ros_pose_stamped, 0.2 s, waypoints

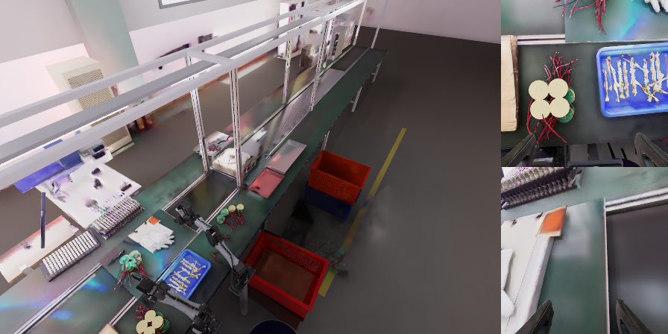R 716 -278 56, 84 26 -48, 11 -94 -32, 60. L 276 234 310, 46 -3 -89, -2 -100 2, 93. Camera -429 343 1705, 41 -61 -68, -83 -56 0
right_pose: {position: {x: 0.7165, y: -0.2776, z: 0.0564}, orientation: {x: -0.859, y: 0.031, z: -0.483, w: 0.166}}
right_gripper: {position: 0.0603}
left_pose: {position: {x: 0.2757, y: 0.2340, z: 0.3102}, orientation: {x: 0.971, y: -0.005, z: 0.239, w: 0.013}}
left_gripper: {position: 0.0932}

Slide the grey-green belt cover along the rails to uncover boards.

right_pose: {position: {x: 0.7226, y: -0.2766, z: 0.0446}, orientation: {x: -0.849, y: 0.029, z: -0.497, w: 0.177}}
right_gripper: {position: 0.0598}
